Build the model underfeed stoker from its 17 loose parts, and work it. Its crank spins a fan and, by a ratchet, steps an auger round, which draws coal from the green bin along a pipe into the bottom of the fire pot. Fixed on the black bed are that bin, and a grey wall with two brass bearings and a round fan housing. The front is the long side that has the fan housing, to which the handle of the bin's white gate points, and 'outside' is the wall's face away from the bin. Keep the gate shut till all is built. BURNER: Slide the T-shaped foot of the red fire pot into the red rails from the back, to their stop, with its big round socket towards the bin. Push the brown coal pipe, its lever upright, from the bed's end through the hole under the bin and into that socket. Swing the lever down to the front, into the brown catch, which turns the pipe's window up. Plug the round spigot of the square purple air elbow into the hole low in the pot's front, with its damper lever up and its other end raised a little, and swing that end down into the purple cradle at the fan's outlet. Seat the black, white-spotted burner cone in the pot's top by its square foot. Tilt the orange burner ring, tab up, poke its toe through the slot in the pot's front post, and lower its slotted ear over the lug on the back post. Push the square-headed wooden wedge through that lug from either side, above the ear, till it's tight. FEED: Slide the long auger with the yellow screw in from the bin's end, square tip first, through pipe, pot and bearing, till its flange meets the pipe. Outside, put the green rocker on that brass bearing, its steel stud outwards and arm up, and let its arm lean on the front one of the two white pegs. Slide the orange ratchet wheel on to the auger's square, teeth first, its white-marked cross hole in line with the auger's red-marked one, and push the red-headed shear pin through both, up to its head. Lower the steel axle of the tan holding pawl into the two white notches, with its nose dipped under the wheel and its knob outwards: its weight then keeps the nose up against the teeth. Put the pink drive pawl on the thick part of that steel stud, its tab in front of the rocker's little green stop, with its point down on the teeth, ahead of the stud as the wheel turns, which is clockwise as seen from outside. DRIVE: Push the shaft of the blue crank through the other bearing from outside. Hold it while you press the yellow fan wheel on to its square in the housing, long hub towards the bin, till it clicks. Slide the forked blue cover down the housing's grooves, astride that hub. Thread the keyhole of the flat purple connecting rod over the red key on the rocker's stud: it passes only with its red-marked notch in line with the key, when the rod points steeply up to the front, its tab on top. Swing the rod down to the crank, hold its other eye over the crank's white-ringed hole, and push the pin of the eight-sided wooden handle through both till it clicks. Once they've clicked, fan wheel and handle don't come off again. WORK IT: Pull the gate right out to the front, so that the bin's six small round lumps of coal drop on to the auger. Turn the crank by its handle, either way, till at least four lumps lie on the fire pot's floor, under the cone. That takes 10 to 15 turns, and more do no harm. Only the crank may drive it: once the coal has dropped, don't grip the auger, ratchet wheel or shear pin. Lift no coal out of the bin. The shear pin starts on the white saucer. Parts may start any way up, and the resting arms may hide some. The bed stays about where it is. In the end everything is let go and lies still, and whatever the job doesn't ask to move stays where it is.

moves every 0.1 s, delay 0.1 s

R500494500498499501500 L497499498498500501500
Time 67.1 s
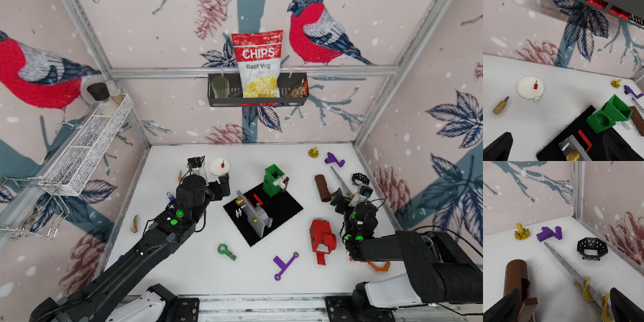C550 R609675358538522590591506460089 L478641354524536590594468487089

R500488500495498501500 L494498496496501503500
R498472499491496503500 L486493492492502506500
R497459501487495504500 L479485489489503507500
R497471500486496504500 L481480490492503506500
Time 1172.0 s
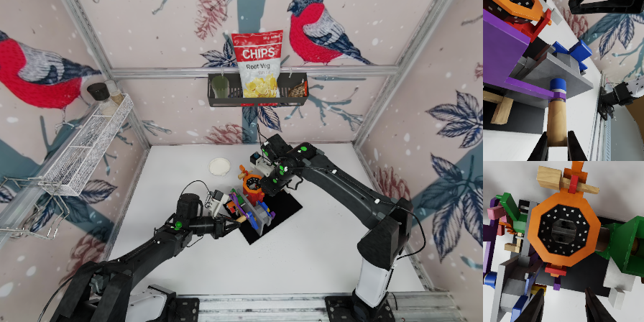C550 R522658354479594527571496570041 L496672324591537517540430441017

L501530494499501501490
L506529489499500501490
L511516485500498500490
L513509482500497500490
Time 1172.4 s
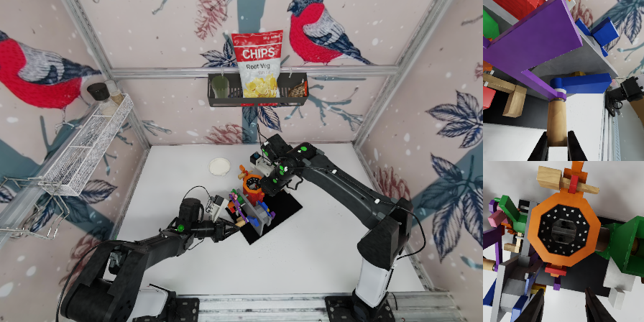C550 R522658354479594527571496570041 L497680321592537515538430440017

L512500481498496501490
L509495482496494502490
L507483491496493502490
L506473498497494501490
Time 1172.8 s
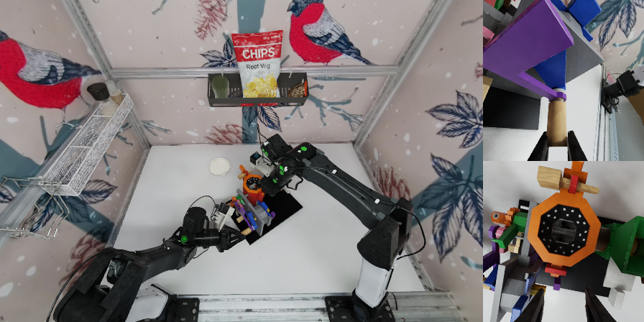C550 R522658354479594527571496570041 L502678314592535515536432436017

L499472505497495501490
L494471510497498501490
L489480516496499502490
L486485521497500502490
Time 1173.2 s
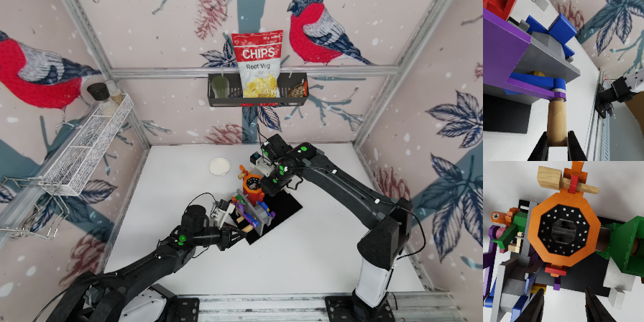C550 R522658354479594527571496570041 L502671315592536517538431438017

L484496523
L485505523
L487519515
L490528509499501501490
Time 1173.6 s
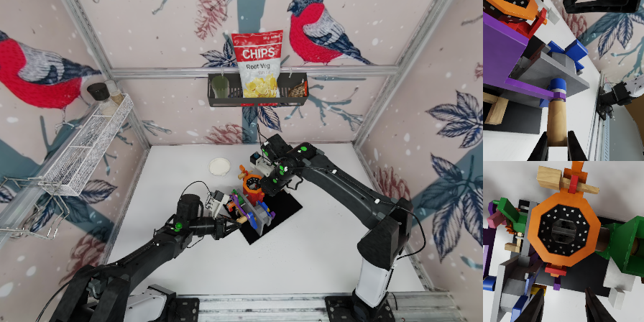C550 R522658354479594527571496570041 L497670322591537517539430440017

L498531499498501501490
L503531492498500501490
L509519487501500499490
L511512484
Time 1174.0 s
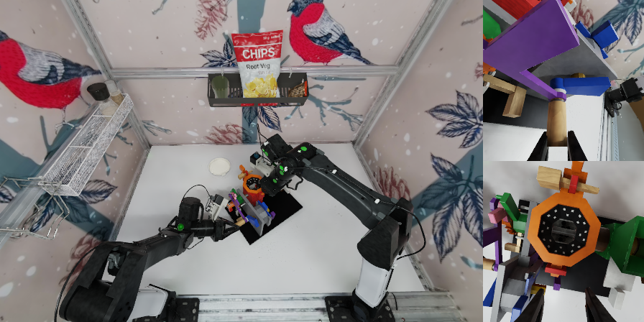C550 R522658354479594527571496570041 L497680321592537516539430440017

L513503481500497500490
L514496481499496500490
L510483489498494501490
L508475495497494501490
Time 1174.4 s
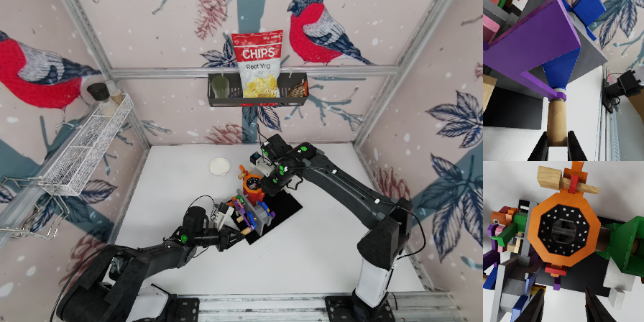C550 R522658354479594527571496570041 L501679315592535515536432437017

L501472502496495502490
L496471507497497502490
L491479513496498502490
L488482518496500501490
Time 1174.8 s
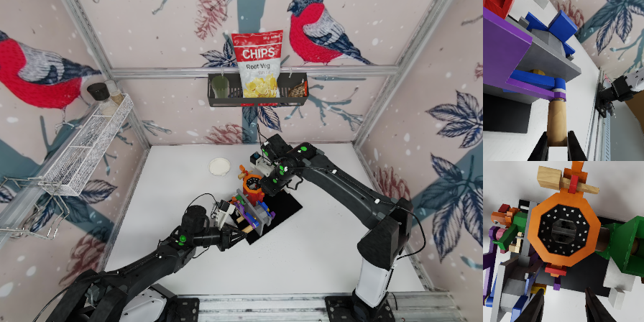C550 R522658354479594527571496570041 L502672314592536517538431438017

L485491522
L484499524
L486515518
L488525512
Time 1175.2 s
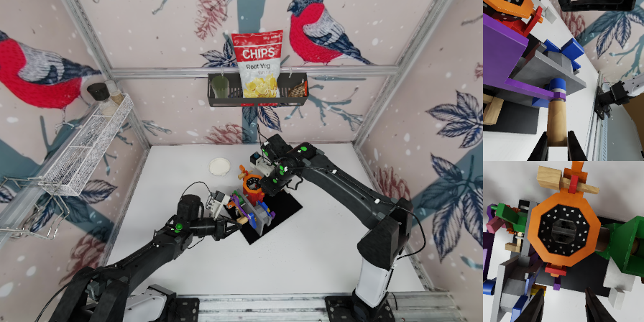C550 R522658354479594527571496570041 L498669321592536517538430440017

L495531503499500502490
L501532496498500502490
L507525489
L509520486
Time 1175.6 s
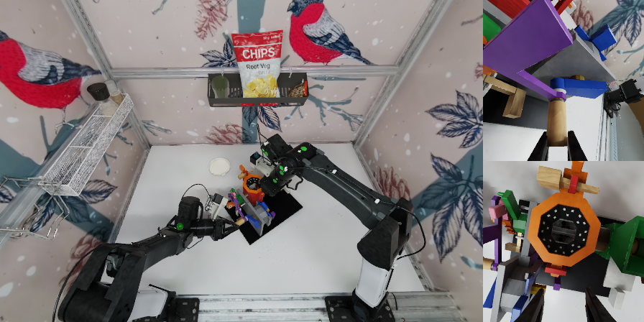C550 R522658354479594527571496570041 L496679322591537516539429441017

L512509482500497500490
L513499482500496500490
L512486487499494500490
L510477492498494501490
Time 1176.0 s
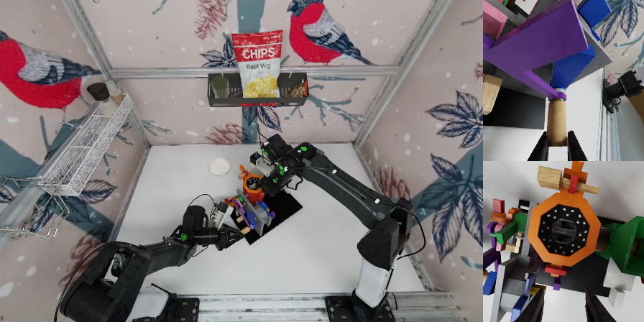C550 R522658354479594527571496570041 L501680316592535514536431437017

L504473499497495501490
L498472503497496502490
L493476510496497502490
L489478516496498502490
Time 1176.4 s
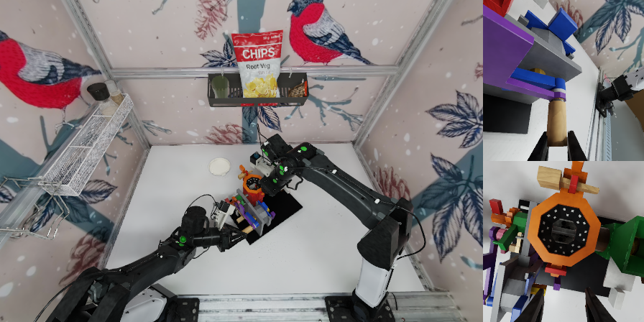C550 R522658354479594527571496570041 L502672314592536517538432438017

L486486520497500501490
L484495524
L486506522
L489512520501502500490
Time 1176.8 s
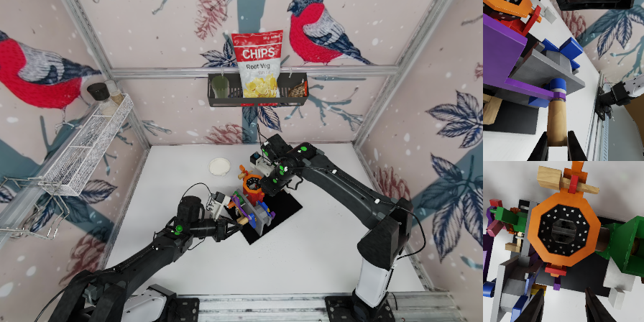C550 R522658354479594527571496570041 L497670321592536517539430440017

L494509513
L498510505501502500490
L501507500501501500490
L501509498
